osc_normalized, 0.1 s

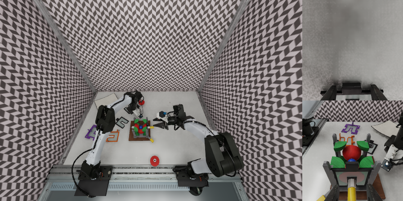R 272 -76 168, 2 96 -29, 100 -1 1, 35. L 465 121 14, 16 18 -97, -71 70 1, 43. Camera -45 -55 799, 63 1 -77, 0 -100 -1

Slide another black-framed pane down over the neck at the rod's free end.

[0.000, 0.000, 0.000, 0.000, 0.000, 0.000, 0.23, 0.001, 0.004, 0.000, 0.000, 0.000, 0.000, 0.04]
